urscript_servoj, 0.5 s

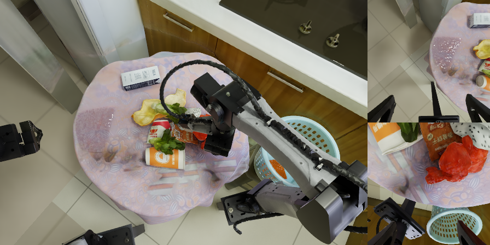R joints 22 80 67 -80 -1 -36, 195 -168 140, -7 0 -100, 85 -53 -6, 76. L joints 13 78 97 -84 6 12, 276 294 300, 45 -1 -89, -1 -100 0, 93. Camera 41 -23 806, 33 -9 -94, -26 -97 0
servoj([0.3846, 1.4009, 1.1657, -1.4040, -0.0237, -0.6290]) # right
rq_move(48) # right
servoj([0.2201, 1.3581, 1.7014, -1.4646, 0.1057, 0.2015]) # left
rq_move(0) # left

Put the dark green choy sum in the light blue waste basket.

servoj([0.6901, 1.7952, 1.5812, -1.3925, -0.0273, -0.5837]) # right
rq_move(6) # right
